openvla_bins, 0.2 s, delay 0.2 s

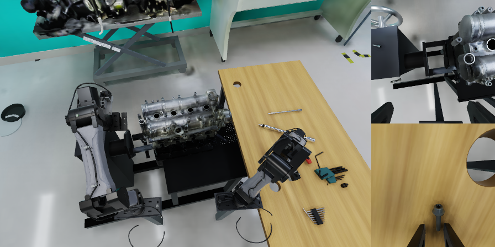R 452 215 987, 10 64 76, -92 36 -18, 24. L -286 1 787, -1 7 100, 100 -7 1, 92. Camera 981, -2 -51 -86

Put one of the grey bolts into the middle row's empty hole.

128 129 128 127 127 129 0 128 128 128 128 128 128 255
